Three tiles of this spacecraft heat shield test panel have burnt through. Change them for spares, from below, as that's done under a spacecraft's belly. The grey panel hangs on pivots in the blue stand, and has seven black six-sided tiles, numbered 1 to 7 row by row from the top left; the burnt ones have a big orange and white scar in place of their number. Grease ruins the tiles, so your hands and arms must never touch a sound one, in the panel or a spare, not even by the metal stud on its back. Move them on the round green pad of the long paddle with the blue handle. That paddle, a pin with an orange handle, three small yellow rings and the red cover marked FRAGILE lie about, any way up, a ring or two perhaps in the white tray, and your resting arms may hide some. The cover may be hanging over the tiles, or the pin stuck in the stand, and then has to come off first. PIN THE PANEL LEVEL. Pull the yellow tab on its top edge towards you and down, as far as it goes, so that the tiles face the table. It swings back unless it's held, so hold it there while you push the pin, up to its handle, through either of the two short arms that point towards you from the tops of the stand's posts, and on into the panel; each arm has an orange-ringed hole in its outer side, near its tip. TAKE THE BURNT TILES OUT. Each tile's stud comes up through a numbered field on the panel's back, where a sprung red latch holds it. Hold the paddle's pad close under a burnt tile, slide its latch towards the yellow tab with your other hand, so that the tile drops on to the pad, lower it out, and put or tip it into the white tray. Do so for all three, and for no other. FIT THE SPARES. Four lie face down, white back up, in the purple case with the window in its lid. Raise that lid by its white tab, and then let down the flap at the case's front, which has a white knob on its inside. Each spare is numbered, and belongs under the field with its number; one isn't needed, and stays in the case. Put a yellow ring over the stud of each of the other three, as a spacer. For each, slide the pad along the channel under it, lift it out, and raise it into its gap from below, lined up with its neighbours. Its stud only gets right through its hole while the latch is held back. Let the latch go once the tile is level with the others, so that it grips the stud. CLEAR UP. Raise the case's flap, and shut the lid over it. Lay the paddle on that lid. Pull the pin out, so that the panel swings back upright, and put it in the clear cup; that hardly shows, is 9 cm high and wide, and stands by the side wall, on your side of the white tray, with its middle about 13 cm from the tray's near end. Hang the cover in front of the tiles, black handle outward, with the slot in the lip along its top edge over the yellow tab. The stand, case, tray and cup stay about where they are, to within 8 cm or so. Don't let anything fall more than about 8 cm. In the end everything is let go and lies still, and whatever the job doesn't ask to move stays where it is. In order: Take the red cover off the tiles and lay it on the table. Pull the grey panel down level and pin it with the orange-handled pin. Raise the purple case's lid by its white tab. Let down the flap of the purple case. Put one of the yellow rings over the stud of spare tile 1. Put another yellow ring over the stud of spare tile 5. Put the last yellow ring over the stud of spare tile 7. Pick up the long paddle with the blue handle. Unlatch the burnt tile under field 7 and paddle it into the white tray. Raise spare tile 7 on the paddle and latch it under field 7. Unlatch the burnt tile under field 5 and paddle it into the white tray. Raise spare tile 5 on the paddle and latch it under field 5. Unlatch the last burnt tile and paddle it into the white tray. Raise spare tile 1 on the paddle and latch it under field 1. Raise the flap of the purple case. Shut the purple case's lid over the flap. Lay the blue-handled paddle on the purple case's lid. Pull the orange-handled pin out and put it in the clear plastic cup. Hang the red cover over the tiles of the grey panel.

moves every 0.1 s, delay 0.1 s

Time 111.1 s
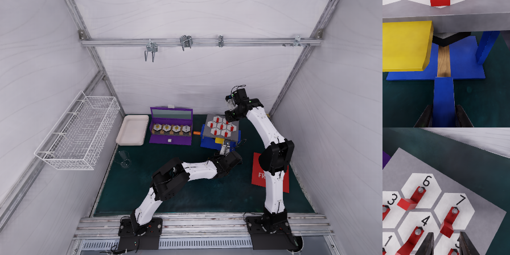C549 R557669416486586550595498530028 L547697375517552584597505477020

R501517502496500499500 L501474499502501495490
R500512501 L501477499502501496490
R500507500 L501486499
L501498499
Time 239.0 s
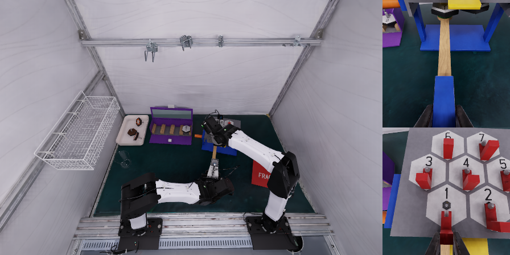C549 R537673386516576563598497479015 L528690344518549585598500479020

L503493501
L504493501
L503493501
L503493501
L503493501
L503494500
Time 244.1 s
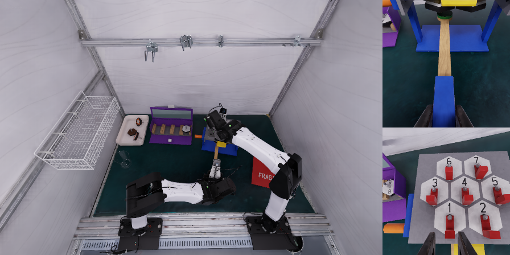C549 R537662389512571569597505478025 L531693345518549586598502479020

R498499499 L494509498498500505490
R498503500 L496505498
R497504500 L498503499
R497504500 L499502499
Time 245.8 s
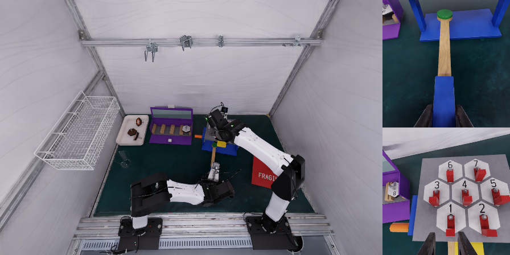C549 R537660389510570570597507478025 L528700344513552584597509479020

L488511480505499489490
L489504477506499485490
L487497481507497484490
L486491487506495484490
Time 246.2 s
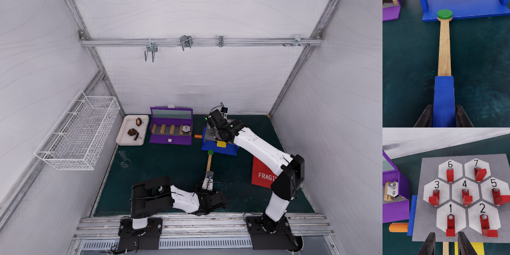C549 R537661389511571570597507478025 L522711337515552584597508478020

L479485498506490484490
L469485504505487486490
L475485506504489490490
L471487506504488490490
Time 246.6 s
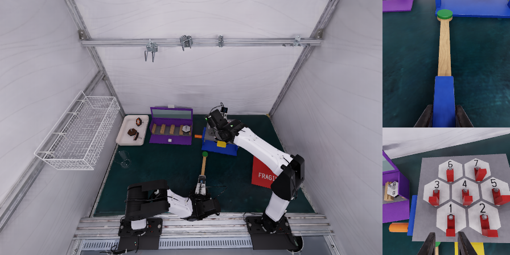C549 R537661389511571570597507478025 L513712333515549586599499484020

L465489507504487490490
L461493507504487492490
L465494507503488493490
L480500506502492498490
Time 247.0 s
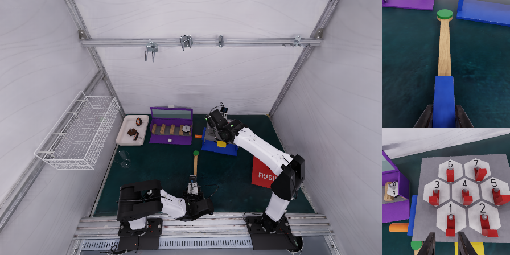C549 R537661389511571570597507478025 L504712334509547588599492494020

L488507504502495503490
L493510503501497506490
L494514503501498508490
L497509504502498506490
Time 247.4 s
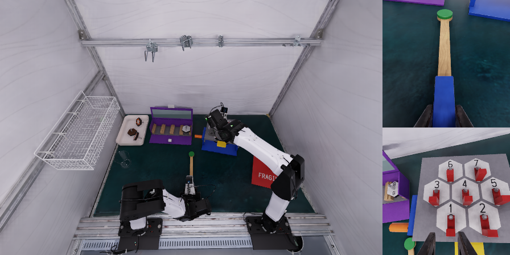C549 R537661389511571570597507478025 L500716335504548587600494498020

L500506504502498505490
L502503503501499503490
L501501502
L500500501500500501518
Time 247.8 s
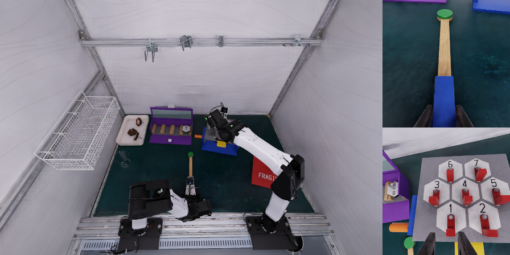C549 R537661389511571570597507478025 L500719335501547588600499499020

L500500501500500501518
L500500501500500501513
hold
hold
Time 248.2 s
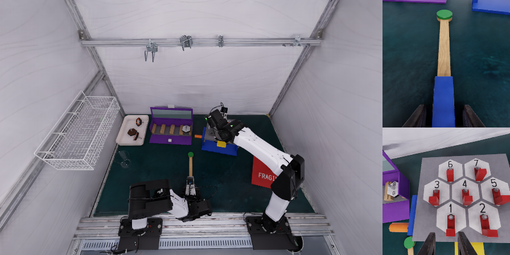C549 R537661389511571570597507478025 L500719335501547588600499499037

hold
L500495497500501499500
L501489493500503497500
L501479487501505493500
L501470482502507489500
L501468479501510487500
L500470479500510487500
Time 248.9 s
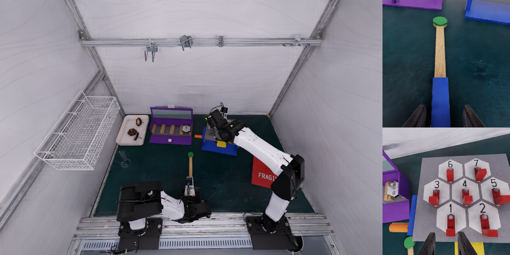C549 R537661389511571570597507478025 L501712332509545589599491494037

L498479491498508492500
L499488501496506497500
L497498518493504503500
L494502530491502506500
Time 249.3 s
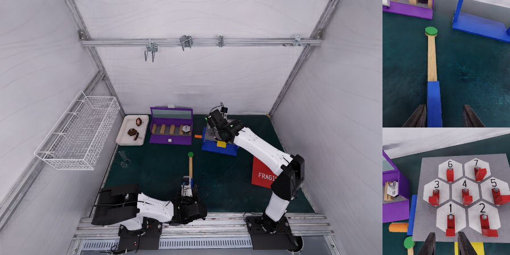C549 R537661389511571570597507478025 L500704331518544588598481489037

L498502524492503505500
L502498524493505503500
L505494528493506502500
L502492537493505501500
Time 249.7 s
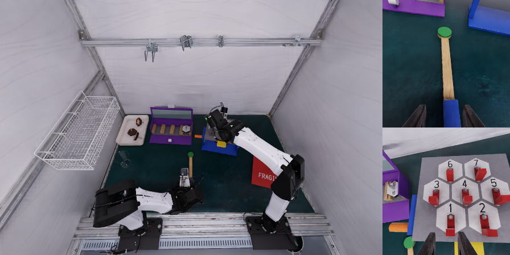C549 R537661389511571570597507478025 L495706341511552585599488495037

L506492526495506500500
L506495524495507500500
L503497527494507502500
L498497536493505502500
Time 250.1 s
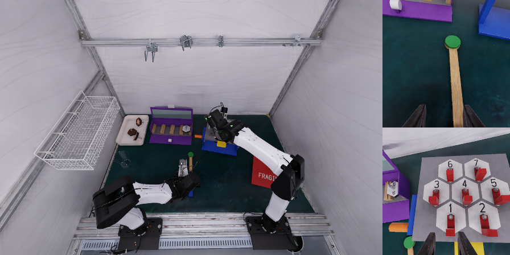C549 R537661389511571570597507478025 L492705351508557582600491497037

L502496526495506501500
L502498523495508501500
L498500526495508502500
L493500535494506502500
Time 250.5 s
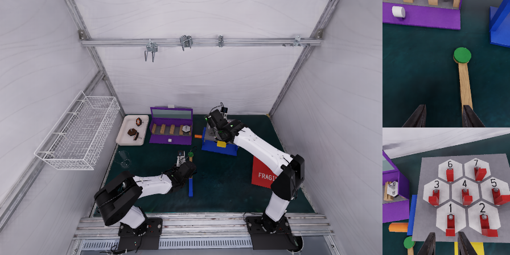C549 R537661389511571570597507478025 L489705361505562578600494498037

L498498526496506501500
L500497524496508500500
L497498526496508500500
L493498534495507500500
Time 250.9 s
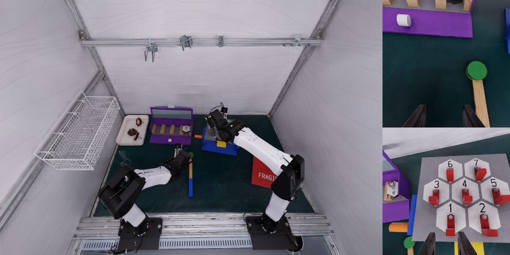C549 R537661389511571570597507478025 L484706371503566575600497499037

L496497526497506500500
L498497525497508500505
L495498526497508500505
L491499534497508499500
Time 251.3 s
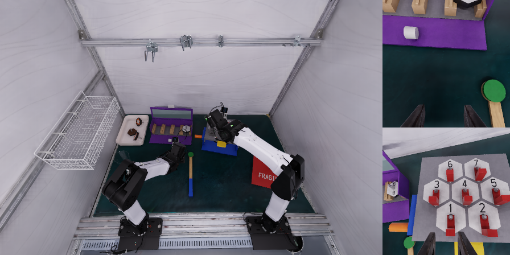C549 R537661389511571570597507478025 L479706381502569572600499498040

L494498526498507499500
L496498525498508499500
L495498527498509499500
L492497533498508499500
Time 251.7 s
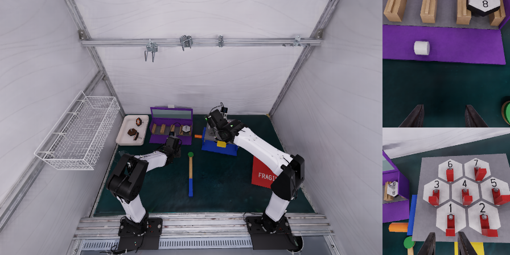C549 R537661389511571570597507478025 L473707390502572570600500497041

L492497526499506499500
L496498521499507498500
L499498518500507498500
L500498519500507498500
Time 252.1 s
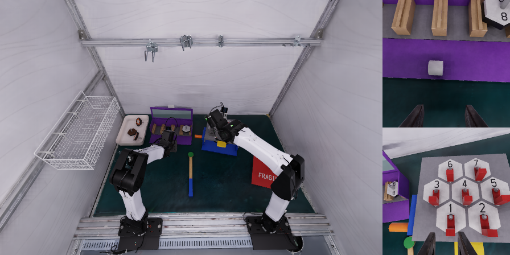C549 R537661389511571570597507478025 L467707399502573568600501496041

L498497518500506498500
L501496515501506498500
L503495513501505498500
L504496511502504498500
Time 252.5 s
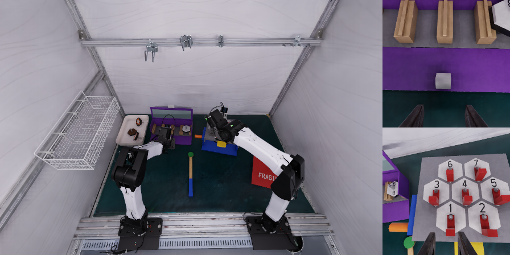C549 R537661389511571570597507478025 L464708403503574567600501495041

L504495511502503497500
L502495511503503497500
L502493513503502497500
L503493512503503498500
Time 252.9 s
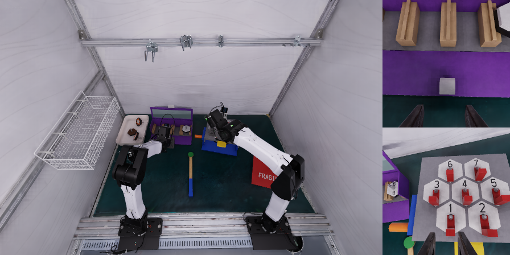C549 R537661389511571570597507478025 L462709405502574567600501495041

L506492510503503498500
L507494507503504498500
L507495505502503497500
L507495505502503497500
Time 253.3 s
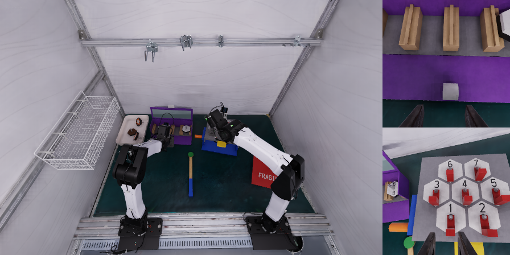C549 R537661389511571570597507478025 L462708407502574567600501496041

L507495505502503497500
L506495505502503498500
L504496504502502499500
L502497503
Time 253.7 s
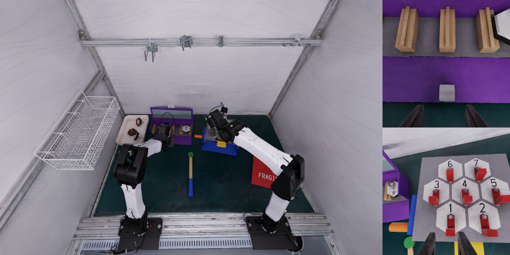C549 R537661389511571570597507478025 L463708407504574567600500494041

L501497502
L501498502
L500498501
L500499501
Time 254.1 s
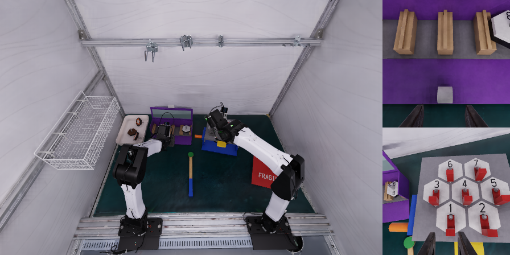C549 R537661389511571570597507478025 L463707408506573568600499493041

hold
hold
hold
L500505502
L500510504498500500500
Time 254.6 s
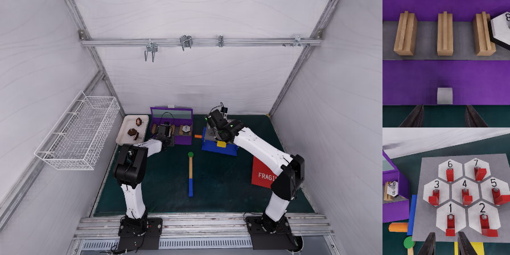C549 R537661389511571570597507478025 L463707408506573569600499493041

L501517507
L500520508496500501500
L500519508496500501500
L499516507497500500500
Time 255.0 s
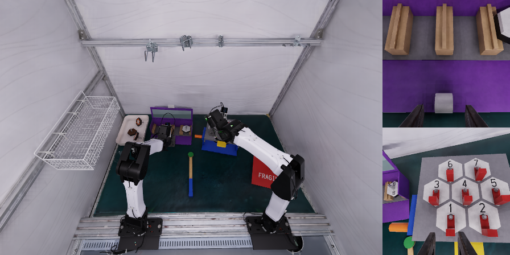C549 R537661389511571570597507478025 L464712410505574567600499493041

L499510503
L499506500
L500502500499500500495
L500500500499500500495
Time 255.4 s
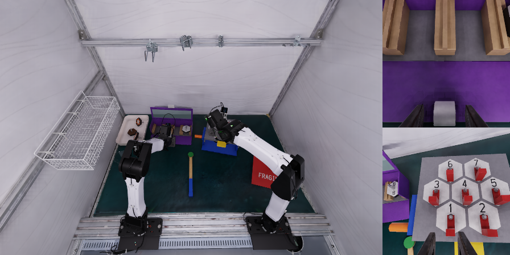C549 R537661389511571570597507478025 L464715412505575565600500493041

L500501499499500500492
L499502498499500500492
L499503497499500500492
L499504497498500500492
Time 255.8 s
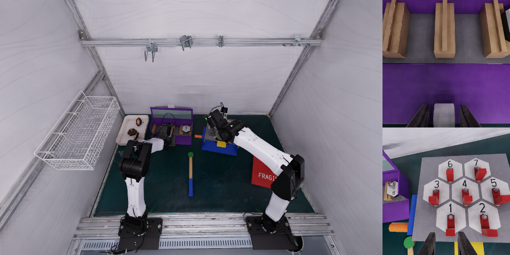C549 R537661389511571570597507478025 L464714412505575566600499493030

L499503497499500500492
L499503497499500500492
L499503498499500500492
L499503498499500500492
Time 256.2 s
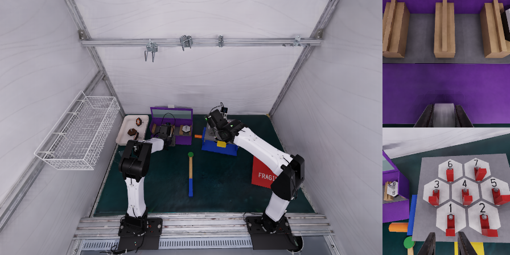C549 R537661389511571570597507478025 L464714412505575566600499493020

L500503497499500500495
L500503498499500500495
L499500497496500501506
L500497497494501501500
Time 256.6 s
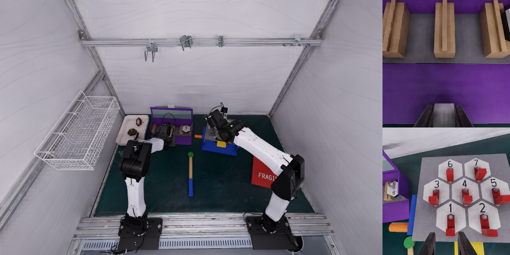C549 R537661389511571570597507478025 L464714412505575566600499493020

L500490502493501501500
L500483507494501501500
L501478514496501501500
L501473521498500501500
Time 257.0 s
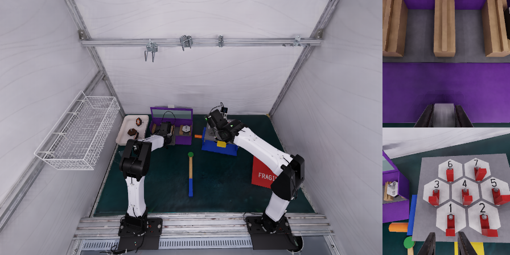C549 R537661389511571570597507478025 L464714413505580560600499493020

L501472527502500500500
L502470533506500500500
L503474530509500499500
L502478525509500499500
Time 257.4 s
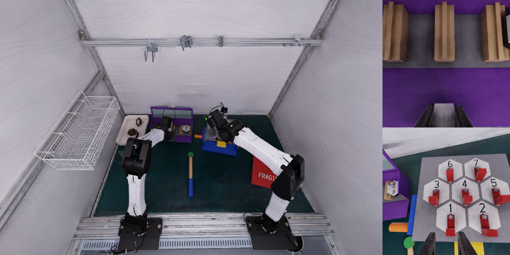C549 R537661389511571570597507478025 L464710416505583555600499492020

L502483519508499499514
L501485517508499500512
L501485516507499500507
L501487512506500500500
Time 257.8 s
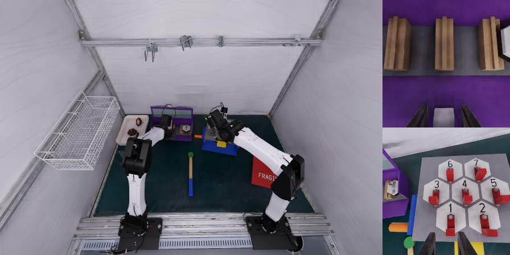C549 R537661389511571570597507478025 L464708419505582558600499492032

L501490509504500500500
L500495505
L500494498
L501491493
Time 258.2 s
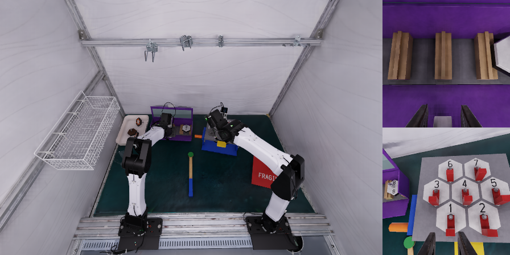C549 R537661389511571570597507478025 L465705422506579561600498492032

L500482490503499501500
L500472487506499501500
L498469476511499500500
L498467469517499499500
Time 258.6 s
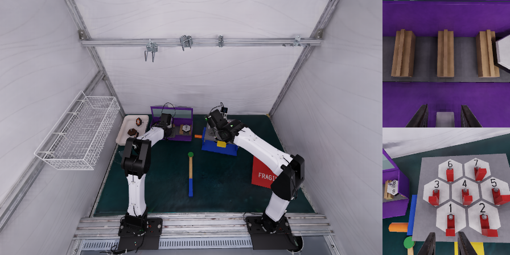C549 R537661389511571570597507478025 L464704420505578562600500493032

L500474465518499498500
L503479469518500498500
L505493479515501498500
L505503485511501498500
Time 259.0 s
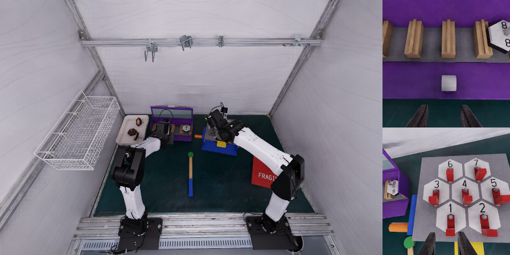C549 R537661389511571570597507478025 L462702408505571570600500493032

L504503492508500498500
L504503498506500498500
L504503502505500499500
L503509501
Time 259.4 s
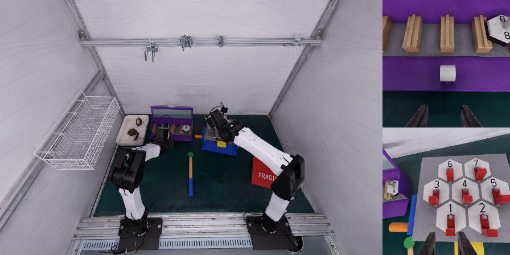C549 R537661389511571570597507478025 L462704406506566575600499493032

L502517498
L501518495
L501516494498500500500
L501513494
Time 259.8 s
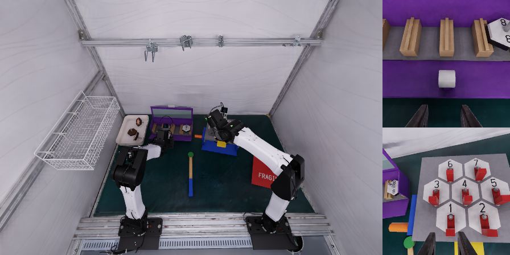C549 R537661389511571570597507478025 L463707407506564576600499493032

L501514494497500500500
L500517493496500500500
L500517492496500501500
L502512493497500500500
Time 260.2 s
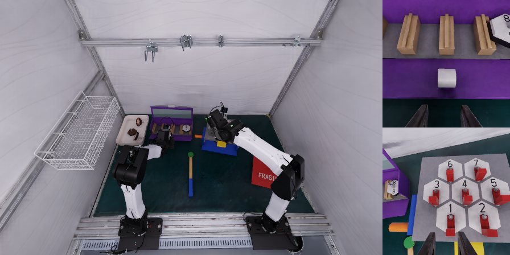C549 R537661389511571570597507478025 L463709408506565576600499493032

L502508493
L501505494
L501506494
L502505494
L502505494
L501506494
L500505495
